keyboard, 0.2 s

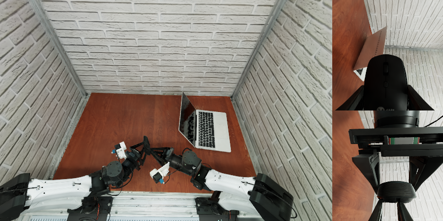R -47 679 307, -90 5 44, -1 -100 9, 20. L -87 671 324, 57 7 82, 0 -100 8, 58. Camera 882, 1 78 63, 100 -2 0

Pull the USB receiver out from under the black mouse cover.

L> d1 x7
